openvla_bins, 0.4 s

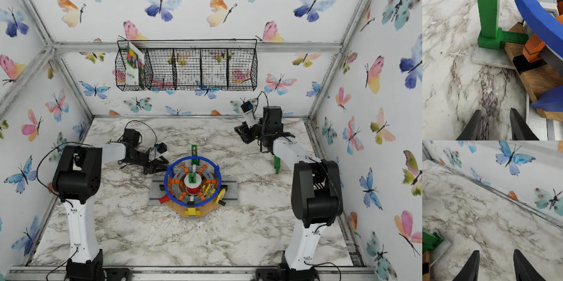R 120 -55 946, -51 -22 83, 81 -45 38, 42. L -196 108 1008, 77 29 57, 17 76 -62, 35. Camera 883, 0 -63 -78

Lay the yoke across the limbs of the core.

152 151 144 123 147 149 116 128 128 128 128 128 128 94
